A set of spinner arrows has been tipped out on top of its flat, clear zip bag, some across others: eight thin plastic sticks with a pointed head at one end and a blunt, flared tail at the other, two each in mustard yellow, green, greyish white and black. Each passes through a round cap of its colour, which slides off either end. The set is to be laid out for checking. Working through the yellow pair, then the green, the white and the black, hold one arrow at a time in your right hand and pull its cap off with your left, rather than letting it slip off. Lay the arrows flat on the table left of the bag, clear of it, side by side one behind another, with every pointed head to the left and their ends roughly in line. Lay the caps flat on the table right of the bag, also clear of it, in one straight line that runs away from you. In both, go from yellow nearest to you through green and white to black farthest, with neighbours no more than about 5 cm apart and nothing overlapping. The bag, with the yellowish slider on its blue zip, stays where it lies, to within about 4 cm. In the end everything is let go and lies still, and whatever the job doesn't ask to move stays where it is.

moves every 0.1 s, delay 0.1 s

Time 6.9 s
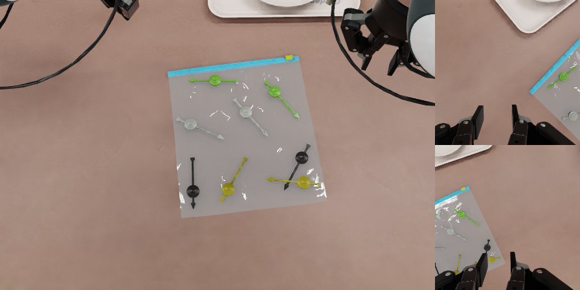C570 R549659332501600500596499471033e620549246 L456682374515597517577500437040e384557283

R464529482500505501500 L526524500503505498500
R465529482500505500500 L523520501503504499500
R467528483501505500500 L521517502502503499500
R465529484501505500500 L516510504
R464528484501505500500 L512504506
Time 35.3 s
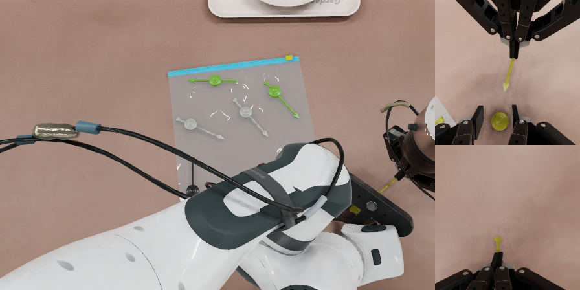C570 R573709310500600500561500421002e618551258 L556714297541576551578501437040e441593244

L475464493497500501500
L464469491496500503500
L454477499495500504500
L450482507495500504500
L454488511495500504500
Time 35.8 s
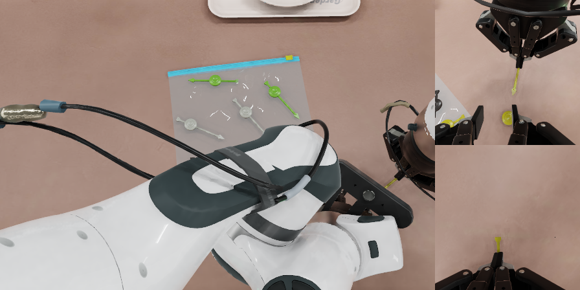C570 R573709310500600500561500421002e618551258 L548702298539578549578501437040e435583246

L456492519495501503500
L459494523494502503500
L461495525494502502500
L461495527494502502500
L461494527494502501500
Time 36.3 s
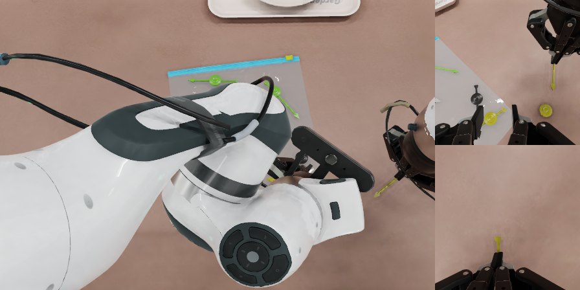C570 R573709310500600500561500421002e618551258 L534700309534582546578503437040e428575253

L463494524494502501500
R486497497500503500498 L463494524494502501500
R472493494500505500498 L463494524494502501500
R461490491500506500498 L464493524494501501500
R453492489500507500498 L463493525493500501500
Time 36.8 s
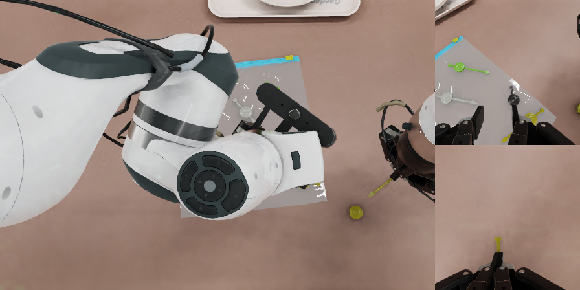C570 R568707309500600499558499418002e617551257 L521698321531585542576504435040e421569262

R452495489500507500498 L463493525493500501500
R454499490500507500498 L464494524494500500500
R453504490500506500498 L463494525494500500500
R452508490499506500498 L463494525494500500500
R451511490498506500498 L465494525494500500500
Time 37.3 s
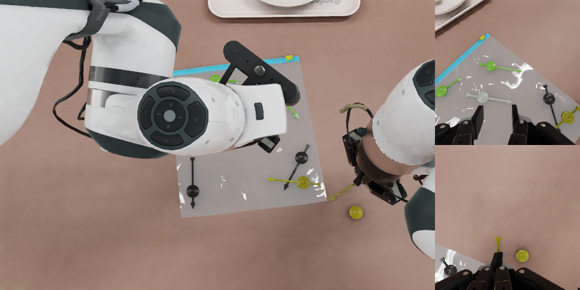C570 R551703305500600502550502413002e614551257 L508696333528589536575503434040e413565271

R449513490497507500498 L464493526494500501500
R448513490497507500498 L464493527495500501500
R449513491498507500498 L464494527495499501500
R449513492498507500498 L463494527495499502500
R450513493498507499498 L462494527495499502500
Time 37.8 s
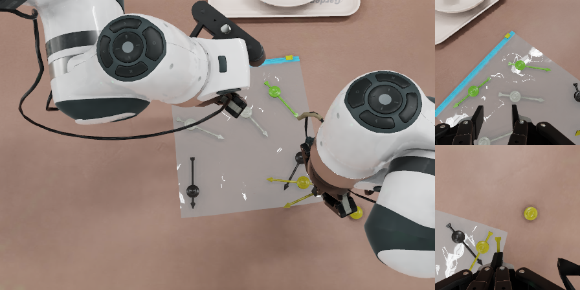C570 R533703300499600501541501409002e608554263 L495694345526591531574502433040e404562279

R451513494498506499498 L463494526495499502500
R450514494499506499498 L463494527495498502500
R449514494499507500498 L463494528495498502500
R450515495499507500498 L464494527495498502500
R450515495499507499498 L465494528495499502500
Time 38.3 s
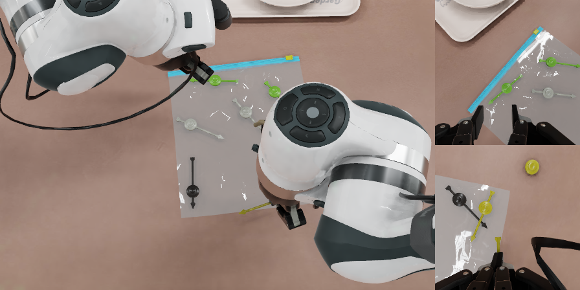C570 R515702296499600500532500405002e600559268 L482693356522594526573501432040e397561283

R450515496499507499498 L465494529496499502500
R450516496500507499498 L467494530496498502500
R450516496500507499498e461527506 L469493532496498502500
R449517497500507499498e459528502 L472493532496498502500
R450517496500507499498 L474493532496498501500
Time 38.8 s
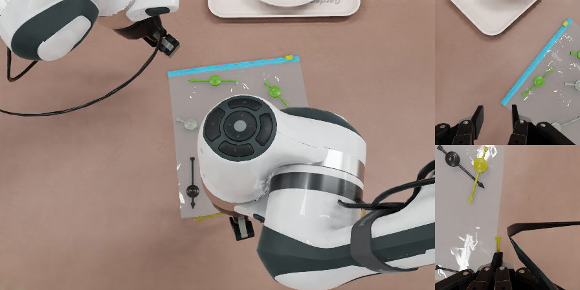C570 R498702293499600501523501403002e591564269 L468691367518596521572502431040e391560286

R449517494499507499498 L484495523497498500500
R449517494499508499498 L494497514498498499500
R451518496498508499498e460533495 L502499507498498499500
R450519497498509499498e458535491 L506500503498498498500
R449520497499509499498 L506500504498497498500
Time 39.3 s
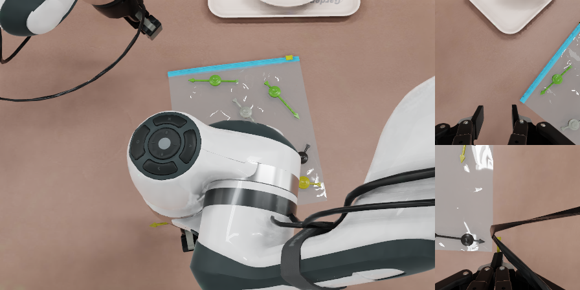C570 R480701289499600500514500401002e580571267 L463690372516597520572502431040e389560287

R450521496500507499498 L504500505499497498500
R450525497500508499498 L502500506
R452529500499508499498e458547486 L502502505
R456531502500508499498 L501503504
R462533503501506498498 L500504503
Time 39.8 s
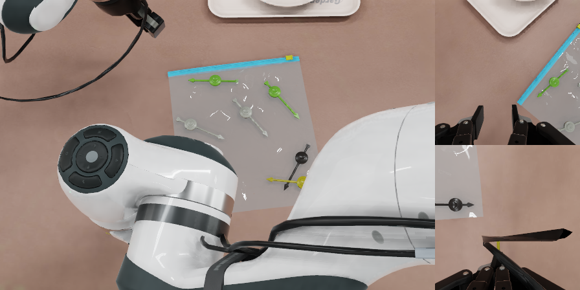C570 R463702284499600499504499400002e569581261 L464689372517597519573500432040e389560287

R468534504501505498498 L500504503
R475533507501504499498 L500503502
R482530510501504499498 L500501502
R489530512501503499498e482530491
R494529512501502498498e484527489
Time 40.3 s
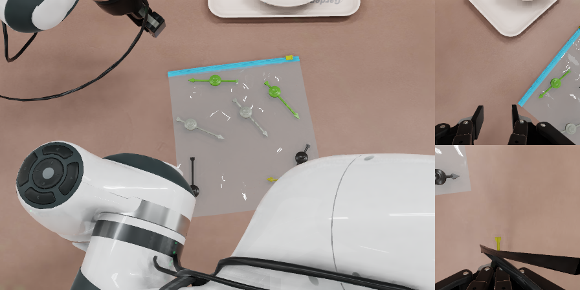C570 R454707282499600498500498400002e561590256 L464690373517597519574500433040e389561288

R496529512
R498528511
R499529511
R501530513e489522491
R501529514e489522488
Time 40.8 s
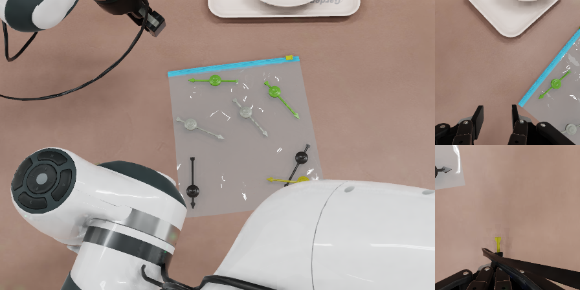C570 R453710282499600498498498400002e559594252 L464690373517597519574500433040e389561288

R501526515
R501523513503499499498
R501521512
R502520513
R503519515
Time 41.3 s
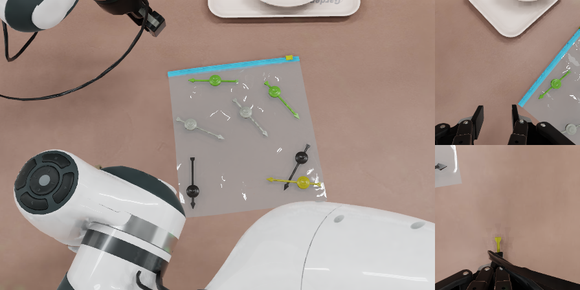C570 R453712282499600498498498400002e557596249 L464690373517597519574500433040e389561288

R502518513
R500514509
R497508504
R497501501
R498498500
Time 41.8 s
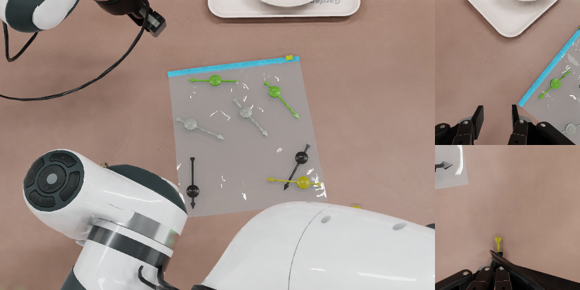C570 R453717285501600500499500400002e556599250 L464690373517597519574500432040e389561288

R500498499
hold
R501499499
R501499498
R501499498
R501499498
R501499499
R501498499
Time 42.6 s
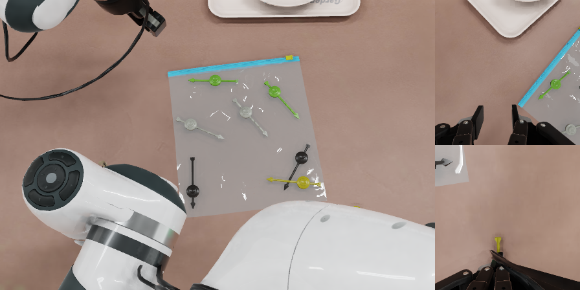C570 R453717285500600500499500400002e556599250 L464690373518597519574500432040e389561288

R502498500
R502498500
R502498499
R502498499
R502498499
R502498499
R502498500
R502499500
R502500500
R503500500
R503501500
R502500500
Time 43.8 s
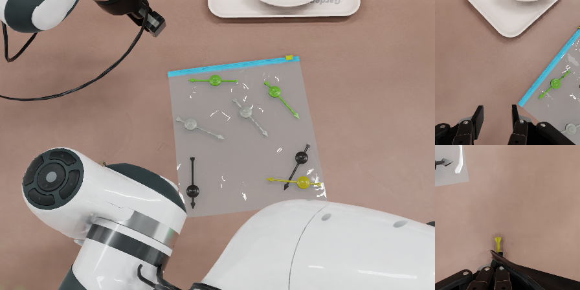C570 R453717285500600500499500400002e556599250 L464690373517597519574500432040e389561288

hold
hold
hold
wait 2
R500500500500500500521
R500500500500500500521
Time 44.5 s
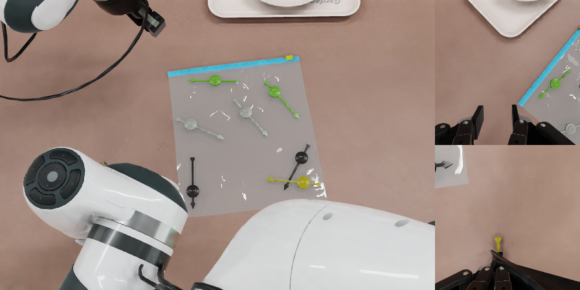C570 R453716285500600500499500400002e556598250 L464690373517597519574500432040e389561288

R500500500500500500520
R500500500500500500509
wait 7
R500487500
R500473500
R510466504500493500500
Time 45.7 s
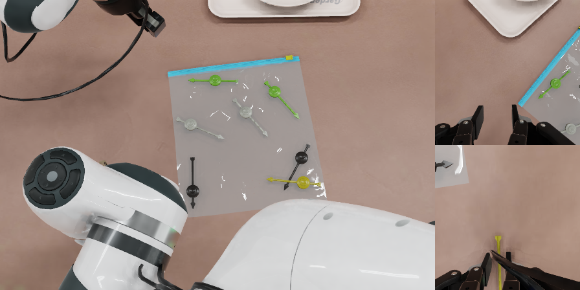C570 R453715285499600500499500400023e557596250 L464690373517597519574500432040e389561288

R522464508500486499500e516467492
R536471513501480498500e520462493
R544477516501477498500
R548486514501476498500
R549492514501476499500
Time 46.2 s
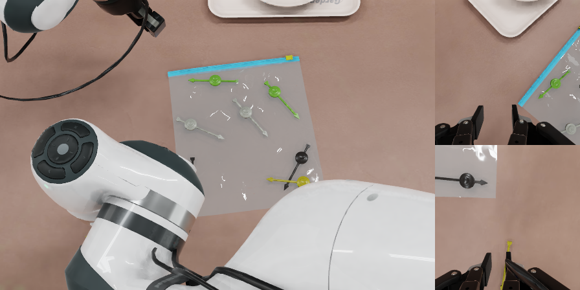C570 R462704289500600499523499403023e563586250 L464690373517597519574500432040e389561288

R550495516501475499500
R550496518501475500500
R549495520502475500500
R548494520502475500500
R547494519502474500500
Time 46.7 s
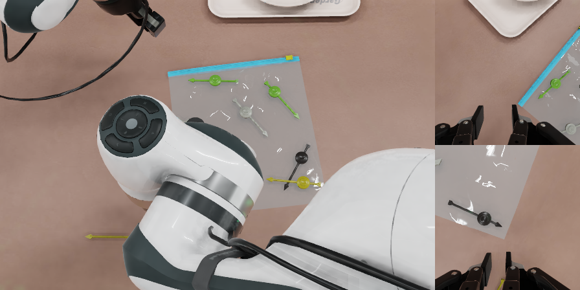C570 R479704295500600499553499415023e571575252 L464690373517597519574500432040e389561288

R547493519501474500500
R546493519501474500500
R545493520501475501500
R545492520502475501500
R544492521502475501500
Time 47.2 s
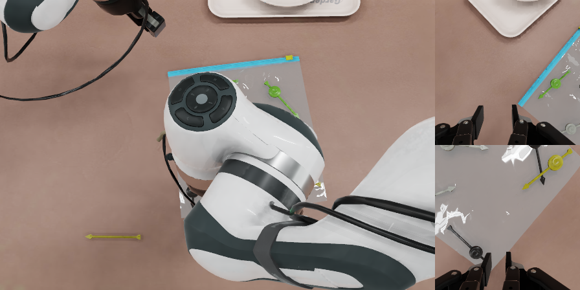C570 R496704301501600498578498437023e580567255 L464690373517597519574500433040e389561288

R544492520502475501500
R542492520501475501500
R530493516501482501500
R526493515502484500500
R522493514502486500500
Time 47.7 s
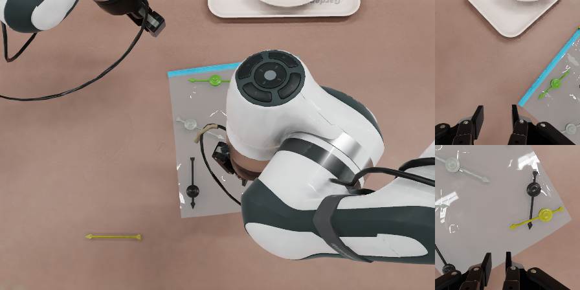C570 R512703306501600498592499462023e589562258 L464690373517597519574500433040e389561288

R519494514502487501500
R516494514502489501500
R514494514502491501500
R511494512502493500500
R509494512502494500500
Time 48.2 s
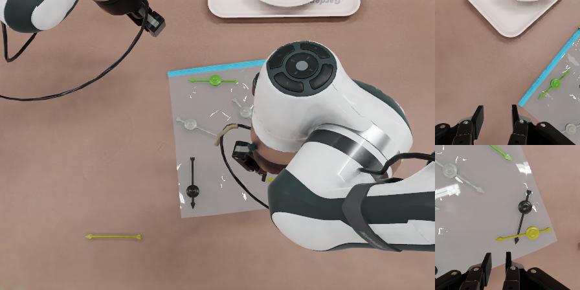C570 R519703308501600498597499475023e593560259 L464690373517597519574500433040e389561288

R507494511502494501500
R507494512502494501500
R507494512502495501500
R506494512502496501500
R503494511502474501500
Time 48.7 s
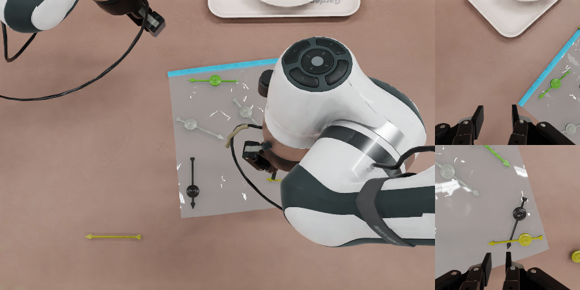C570 R522703309501600498598499483023e595559259 L464690373517597519574500433040e389561288

R501494510502452501500
R499494509502435501500
R498495509502427501500
R498495509502425501500
R498495509502424501500
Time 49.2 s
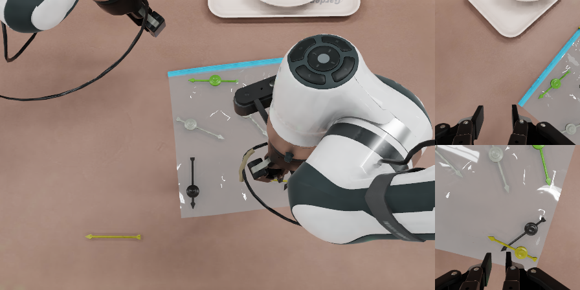C570 R523703309500600498582501557023e596558261 L464690373517597519574500433040e389561288

R497495509502423500500
R497494509502423500500
R497494509502446500500e505500510
R497494509501470500500e504500509
R498494510501488499500
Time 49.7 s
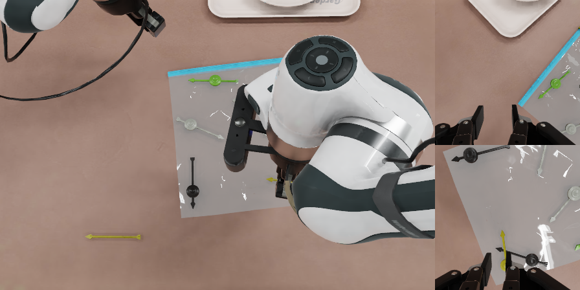C570 R523703309500600499513501599023e598558263 L464690373517597519574500433040e389561288

R498495510501496499500
R498495510
R498495509
R498495508
R497496506
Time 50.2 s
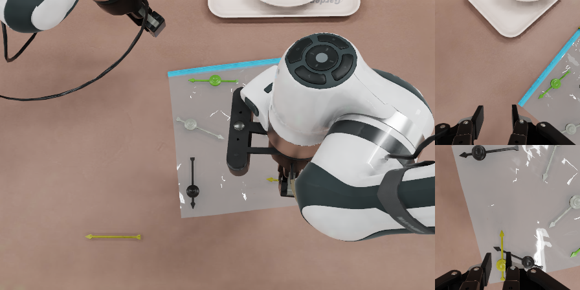C570 R523702310500600500508500600023e598558264 L464690373517597519574500433040e389561288

R498498504
hold
hold
R500502499
R500502499
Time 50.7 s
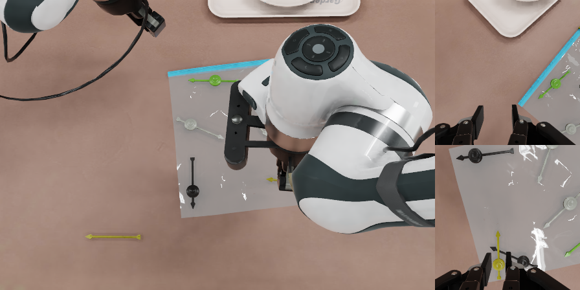C570 R523701311500600500509500600023e599558264 L464690373517597519574500433040e389561288

R500502499
R500502499
R500502500
R500502500
R500502500
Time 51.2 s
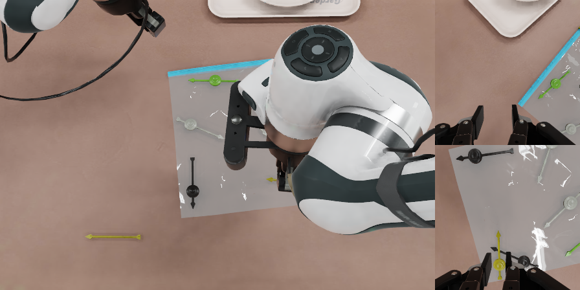C570 R523701311500600500509500600023e598558264 L464690373517597519574500433040e389561288

R500502500
R500502500
R500502500
R500502500
R500502500
R500502500
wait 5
R493511499500500501510
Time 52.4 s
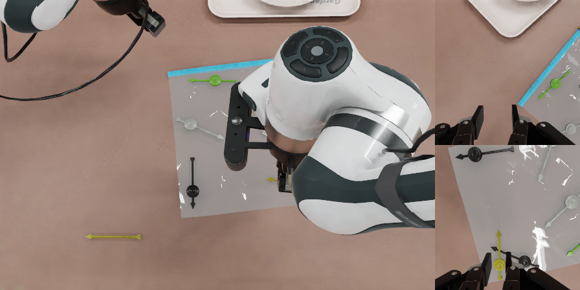C570 R523701311501600500509500600023e598559265 L464690373517597519574500433040e389561288

R489520499500500501510
R488522498500500501509
R488525498
R487523499
R488519500
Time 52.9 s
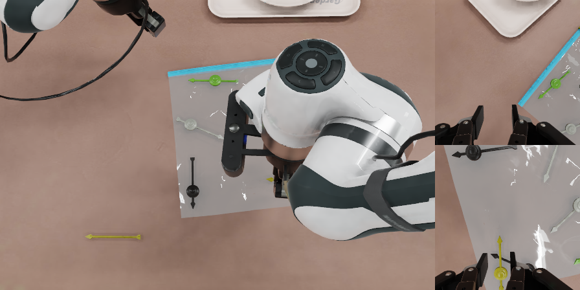C570 R521708310500600499509501600032e594561267 L464690373517597519574500433040e389561288

R490516501
R492513501
R494511501
R494508501
R495507501
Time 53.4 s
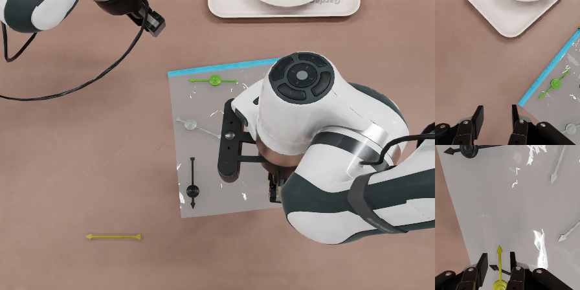C570 R520713310500600499509501600032e591564269 L464690373517597519574500433040e389561288

R495508501
R496508501
R496508501
R496505501
R496503501
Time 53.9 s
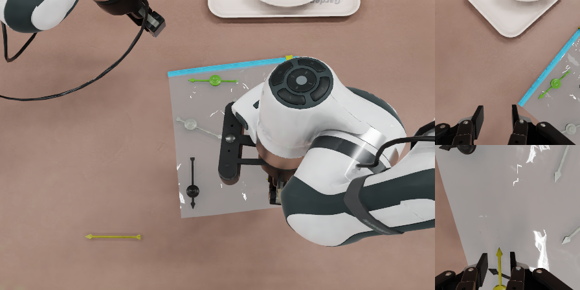C570 R520716310500600499509501600032e590565270 L464690373517597519574500433040e389561288

R495501501
R495500501
R495500501
R496500501
R497501501
R499501501
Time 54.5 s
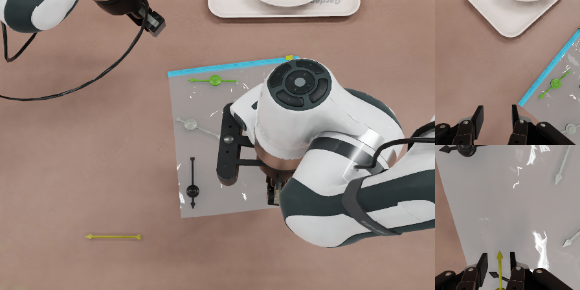C570 R519716310500600499509501600032e589565270 L464690373517597519574500433040e389561288

hold
hold
hold
hold
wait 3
R500500500500500500467
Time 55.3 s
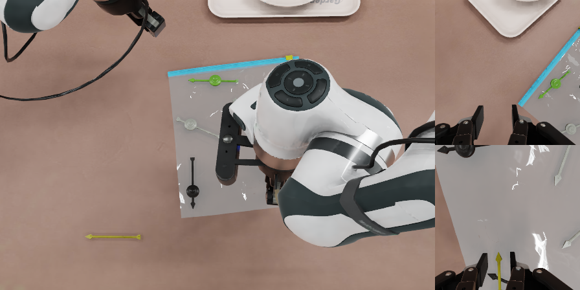C570 R519716310500600500509500600032e589566270 L464690373517597519574500433040e389561288

R500500500500500500467
R500500500500500500468
R500500500500500500484
hold
hold
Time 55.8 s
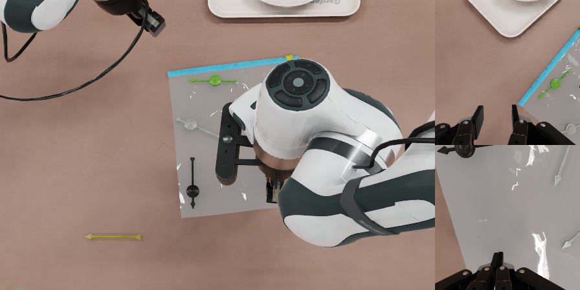C570 R519716310500600500509500600002e589565270 L464690373517597519574500433040e390561288

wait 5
R501485500
R501471500
R507466501500506500498 L511502490501501499500
R515463501500512499498 L521503480502501498500
R526468501500519499498 L530505470503502497500
R535475500499522499498 L535506463503502497500
R541483498499524499498 L535506461503502497500
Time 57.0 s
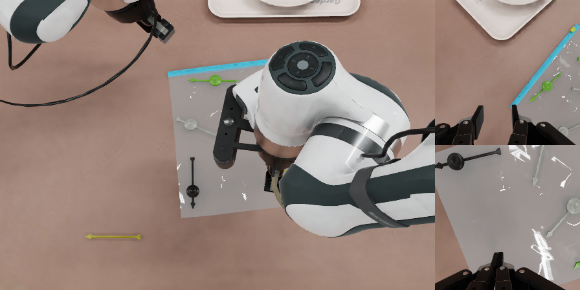C570 R521708314500600501524499597002e593562268 L471691367520596521573500431040e391561287

R544488497498526500498 L533505462504502497500
R544490497498527500498 L531504464504502497500
R542490497498527501498 L529504465504502497500
R540490497499527502498 L529504466504502497500
R539490497499527503498 L529504466504501497500
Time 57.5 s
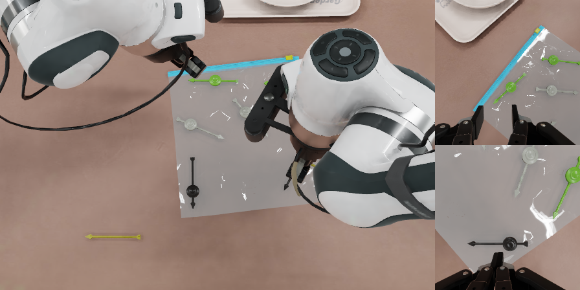C570 R535707316503600501554498584002e599558266 L485692354526593525571500429040e397561283

R539490497499527503498 L530504466504501497500
R540490497499527503498 L531504466503501497500
R539490497499527503498 L531505466503502497500
R539490497499528503498 L531505467504502497500
R539490497499528503498 L531505468504502497500
